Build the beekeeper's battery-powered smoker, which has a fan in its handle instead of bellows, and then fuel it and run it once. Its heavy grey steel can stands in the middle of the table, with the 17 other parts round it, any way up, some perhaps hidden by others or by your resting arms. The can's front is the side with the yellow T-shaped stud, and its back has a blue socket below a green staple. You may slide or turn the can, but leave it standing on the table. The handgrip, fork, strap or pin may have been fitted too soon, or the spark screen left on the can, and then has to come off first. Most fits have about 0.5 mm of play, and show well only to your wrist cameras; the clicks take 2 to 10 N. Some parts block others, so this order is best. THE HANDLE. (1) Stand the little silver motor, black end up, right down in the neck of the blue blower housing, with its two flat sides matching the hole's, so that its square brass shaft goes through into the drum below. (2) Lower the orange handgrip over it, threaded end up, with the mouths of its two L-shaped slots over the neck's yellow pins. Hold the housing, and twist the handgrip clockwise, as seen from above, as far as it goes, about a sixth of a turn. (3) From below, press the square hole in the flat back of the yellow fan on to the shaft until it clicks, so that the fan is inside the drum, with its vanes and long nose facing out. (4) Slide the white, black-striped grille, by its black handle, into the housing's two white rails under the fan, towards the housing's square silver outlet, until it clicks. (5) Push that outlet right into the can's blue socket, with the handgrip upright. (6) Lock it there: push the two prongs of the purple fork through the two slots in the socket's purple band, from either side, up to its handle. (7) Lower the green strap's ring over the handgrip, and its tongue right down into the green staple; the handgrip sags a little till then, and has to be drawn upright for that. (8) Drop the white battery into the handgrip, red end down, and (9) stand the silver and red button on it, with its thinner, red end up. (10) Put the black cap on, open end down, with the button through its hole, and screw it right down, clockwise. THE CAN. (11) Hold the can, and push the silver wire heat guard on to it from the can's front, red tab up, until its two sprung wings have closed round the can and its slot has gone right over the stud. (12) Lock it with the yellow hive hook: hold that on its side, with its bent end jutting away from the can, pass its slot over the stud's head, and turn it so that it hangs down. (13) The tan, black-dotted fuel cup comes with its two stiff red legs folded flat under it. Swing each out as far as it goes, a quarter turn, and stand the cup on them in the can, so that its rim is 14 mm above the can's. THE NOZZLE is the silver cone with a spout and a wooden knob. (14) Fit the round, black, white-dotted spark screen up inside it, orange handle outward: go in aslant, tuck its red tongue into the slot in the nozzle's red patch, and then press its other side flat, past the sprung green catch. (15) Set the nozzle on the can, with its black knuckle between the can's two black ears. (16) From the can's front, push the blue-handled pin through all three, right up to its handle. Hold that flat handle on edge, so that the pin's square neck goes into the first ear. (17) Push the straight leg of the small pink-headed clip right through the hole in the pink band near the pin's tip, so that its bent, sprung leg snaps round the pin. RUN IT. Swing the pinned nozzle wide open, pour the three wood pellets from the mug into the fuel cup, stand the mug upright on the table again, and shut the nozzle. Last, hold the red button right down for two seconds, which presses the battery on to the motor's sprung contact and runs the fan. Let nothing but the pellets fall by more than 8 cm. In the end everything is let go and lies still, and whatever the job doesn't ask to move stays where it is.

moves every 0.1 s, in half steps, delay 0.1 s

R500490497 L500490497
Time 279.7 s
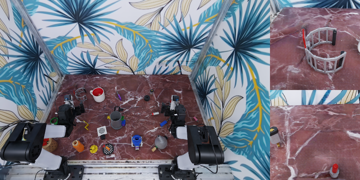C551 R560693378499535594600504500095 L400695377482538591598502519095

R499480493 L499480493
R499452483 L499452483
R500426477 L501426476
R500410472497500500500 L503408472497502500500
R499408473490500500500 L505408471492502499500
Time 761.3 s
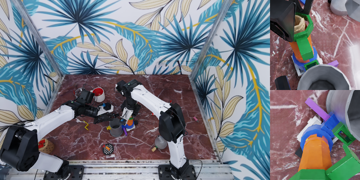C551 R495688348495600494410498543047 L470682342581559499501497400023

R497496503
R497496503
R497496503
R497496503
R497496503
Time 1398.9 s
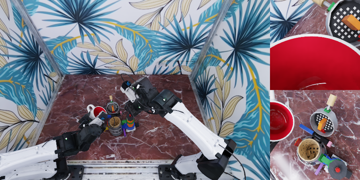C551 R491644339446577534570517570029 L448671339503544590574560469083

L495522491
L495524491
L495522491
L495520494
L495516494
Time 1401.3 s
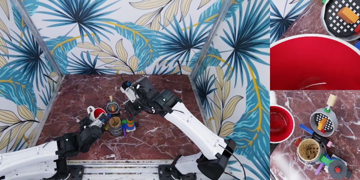C551 R491644339446577534570517570029 L448674338502545589573560468083

L496442508500500497490
L499416518502498490490
R491506508502506499500 L495422548505496481490
R483512517500512497500 L490448570507494477490
R463526537505526493500 L487492601508492468490
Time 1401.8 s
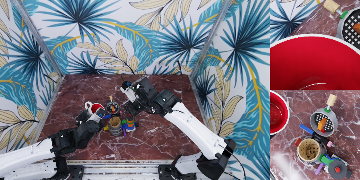C551 R491645339447577534570517569029 L445665342500543590577557472083

R447534556509536492500 L497514621511496460490
R434536574515548493500 L505536640513498453490
R430532588519558495500 L513534649520500448490
R433518593523560497500 L518518655529502440490
R438508589524560498500 L517502661535500435490
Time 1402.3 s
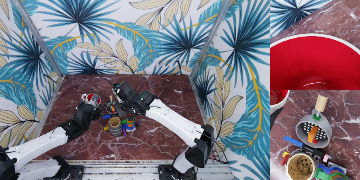C551 R480658348464582544583508554029 L437676365492544589589543487083

R450498579524554501500 L515492658540500434490
R460496568521550501500 L513480656542498435490
R470496555518542501500 L516462647545500438490
R477496547516536500500 L515454637546500442490
R488500536512528498500 L514464607539502453490
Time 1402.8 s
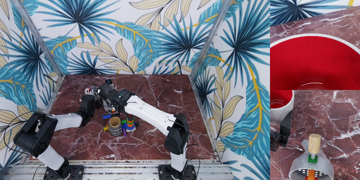C551 R469663360479579557594502533029 L433690388493541591598520499083

R494502528510522497500 L514482584534504462490
R498500523509514498500 L516498554527506473490
R499500518509510498500 L519508539523508481490
R500496516508508501500 L517504530523510487490
R498494517508506501500 L516500526521510488490
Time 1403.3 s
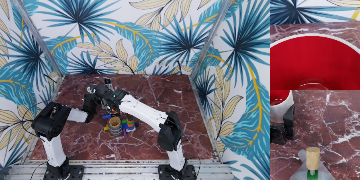C551 R467666365486578561597499523029 L433697400494534594600503505083

R499494514508506501500 L515490524522510490490
R499496511507506499500 L512484521520510489490
R499496508506506498500 L512478518518510491490
R499498508506506498500 L511474517515510493490
R502496509506506498500 L510474515515510493490
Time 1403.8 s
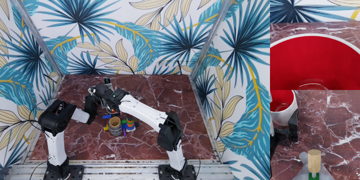C551 R467666366485577562597500523029 L434701402495530595600501505083

R502492509506506501500 L509478514513510494490
R502492509506506501500 L509478514511510494490
R502492509506506501500 L509482514511510494490
R501492507506506501500 L509482514511510494490
R501492507506506501500 L509482514511510494490
R501492507506506501500 L510482512511510494490
R501492507507504499500 L510482512511508494490
R501492507507504499500 L510482512511508494490
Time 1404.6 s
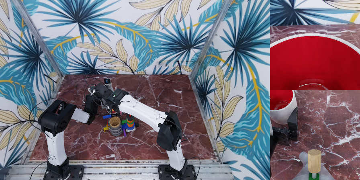C551 R467666366486577562597500523029 L434701402496529596600500505083

R501492507506504501500 L509482514509508495490
R502492506504504499500 L509482514509508495490
R502494506 L509482514509510495490
R502494506 L509482514509510495490
R502494506 L509482514510508497490
R501494504 L509482514509508495490
R501494504 L509482514509508495490
R501494504 L509482514509508495490
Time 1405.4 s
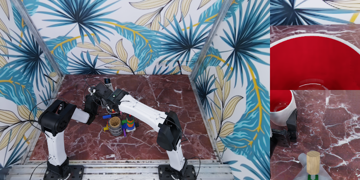C551 R467666366486577563598500522029 L434701402496529596600500505083

R502494506 L509482514509510495490
R501494504 L509482514509510495490
R500496503 L507482512510508497490
R500496503 L509482511510508497490
R500496503 L509484511510506497490
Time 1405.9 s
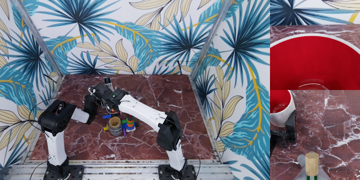C551 R467665366487576563598499521029 L434700402497529596600499504083

R500496503 L509484511510506497490
R501496502 L508486509507506497490
R501496502 L508486509507506497490
L508486509507506497490
R501496502 L508486509507506497490
L508486509507506497490
L508486509507506497490
L508488509507506497490
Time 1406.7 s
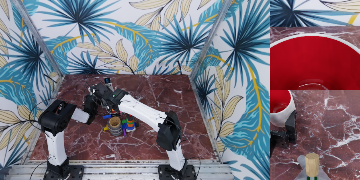C551 R467665367487576564598499521029 L434700402497528596600499503083

L506490508506506498490
L503492507
L502492506
L502492506
L501492504
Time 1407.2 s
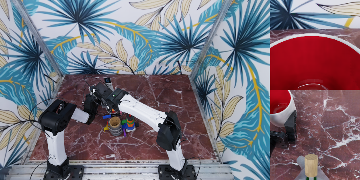C551 R467665367487576564598499521029 L435699403500526597600497501083

L501494504
L501494504
L501494504
L501494504
L501494504
L501494504
L501494504
L500496503
L500496503
hold
R497506505 L500510503
R492512509500498503500 L500522503
R490518513 L497532503
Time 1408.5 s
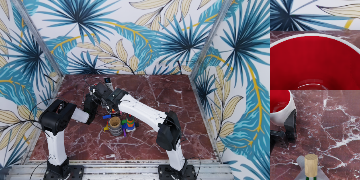C551 R467665367488576564598499521029 L435699403500525597600497501083

R488522517 L497534503
R489526519 L497530503
R492530519 L498524504
R494528512 L498512504504498502490
R493528511 L501506504
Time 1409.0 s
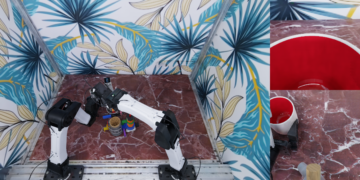C551 R466667370487575565598500520029 L434708403500527596600497501083

R493530511497494500500 L501502504
R495530509496494498500 L501502504
R495534509496494498500 L498506501
R493534508496494498500 L500506500
R493532508496494498500 L500504500
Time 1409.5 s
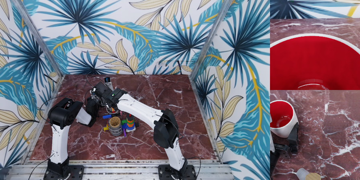C551 R465669372487574566598500520029 L434710404500526597600497501083

R494528505496496498500 L498506501
R497526503496496498500 L500508500
R497520500496496501500 L500506500
R497514500496496501500
R499516498496496501500
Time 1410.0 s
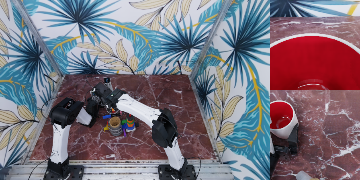C551 R465671373487575565598500520029 L434711404500525597600497501083

R499516498497496500500
R499516498497496500500
R499516498497496500500
R500516497496496498500
R500516497496496498500
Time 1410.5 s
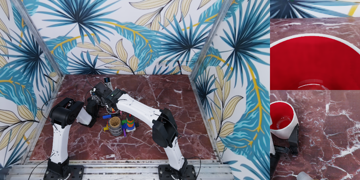C551 R464671373487574566598500520029 L434711404499525597600498501083

R500514497496496498500
R500514497
R500512497
R500512497
R500512497
R500512497
R500512497
R502512499
R500510500
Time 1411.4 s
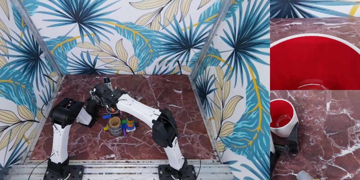C551 R464672373486575565598500521029 L434711404499525597600498502083

R500504500
hold
hold
R498502501
R498504501
R498504501
R498504501
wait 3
R501502502500500500495 L500500500500500500514
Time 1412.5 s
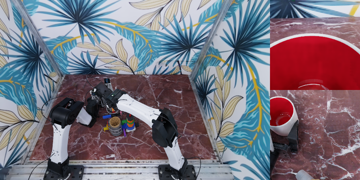C551 R464673373486576564598500522029 L434711404499525597600498502083

R501500502500500500495 L500498500500500500512
R500500500500500500491 L500500500500500500510
R500498500500500500491 L498518494493500503500
R500498500500500500491 L497530490488500504500
R499498498501500502491 L497534490485500504500
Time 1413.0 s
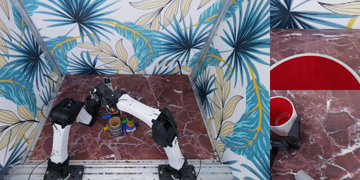C551 R465673373486576564598499521019 L434707405499519598600496502094

R497498500501500502493 L496536488485500504500
R497498500501500502495 L497536487484500505500
R497498497500500500495 L497538487484500505500
R497498497500500500506 L497538487484500505500
R497498497 L496538488484500505500
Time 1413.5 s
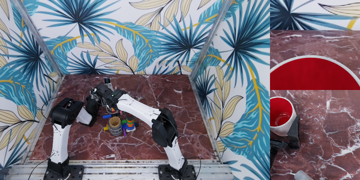C551 R465673374486576564598499522016 L434706406499518598600495502094

R497498497 L496538488484500505500
R497498497 L496538488484500505500
L496538488484500505500
L497538487484500505500
R504488489 L496534483484502505500
R508480478 L498528478485502504500
R509472467 L498516466485500504500
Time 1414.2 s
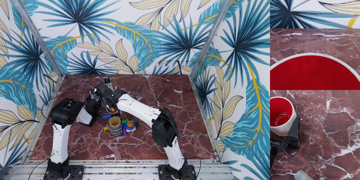C551 R465673374486576564598499521016 L434707405499519598600496502094

R513466456 L501504453488502504500
R516462446 L500480446490500503500
R518456436 L505462442494502502500
R519454428 L506452441490504498500
R520454422 L505452437485508494500
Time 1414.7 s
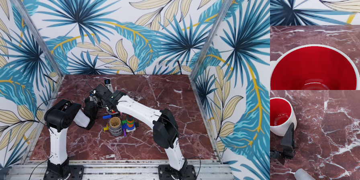C551 R465672371488574566598498520016 L434703398499521598600497502094

R521458421494498502500 L507460430475520485500
R523464420494498502500 L513468420464530475500
R522472423493498501500 L521484411450544463500
R523476420493498501500 L522498403439554457500
R521482421493498501500 L525514395429560454500
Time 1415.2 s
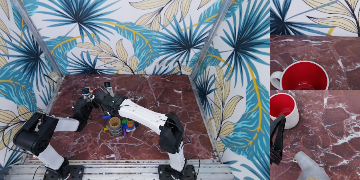C551 R467667362488573567598499519016 L435683387515524596598483489094

R523488420493498501500 L537530383423566452500
R521492418492496499500 L550536380419568447500
R523498420492496499500 L556522382421566443500
R522504423490496500500 L563512384424560438500
R522508423489496499500 L566506385426556437500
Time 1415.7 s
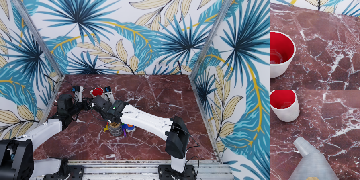C551 R469666354488572568598499519016 L437678373553542574581450470094

R521514424489496499500 L564502389430550439500
R521520427489496499500 L559494398434544440500
R521524427489496499500 L551488407439538444500
R520528430489498499500 L546484417443534448500
R520534432487498497500 L538486426448530452500
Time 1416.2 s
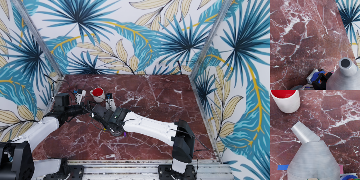C551 R471667345487571569598499519016 L446676358582539543552419474094

R520538435487496497500 L536486433451528455500
R519544438487496497500 L527486442456524461500
R518548439486496499500 L523490446460522466500
R517552442485496497500 L518494452466518474500
R517556445485496497500 L513498459470516478500
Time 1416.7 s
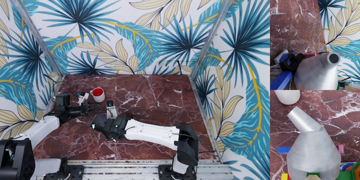C551 R473671337487571570598500519016 L451673351593528525532406486094

R515558449483496495500 L509502467475512485500
R516558456485496494500 L507506471477508488500
R515550465486498496500 L504506473481506489500
R513544472487498497500 L504506476482506491500
R511540476489498499500 L503508475484506493500
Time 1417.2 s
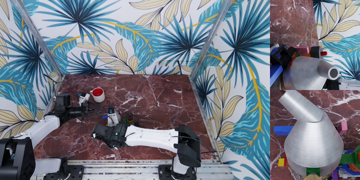C551 R474677332487572568598499520016 L452672349595524521527404490094

R510536477492498499500 L503508475485506494500
R508534481492498499500 L503508475485506494500
R506532485493500501500 L503508475485506494500
R504528486494500502500 L504508476485506494500
R504530486494500502500 L504508476485506494500
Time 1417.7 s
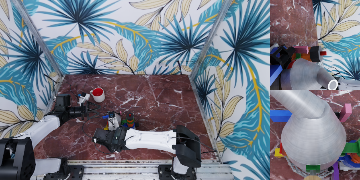C551 R475683328488574566598498521016 L452672349595524521526404490094

R504524489 L502508477488506494500
R502516493 L502508480488506494500
R502512496 L502508480489504496500
R502510496 L502508483489504496500
R502508496 L502508483489504496500
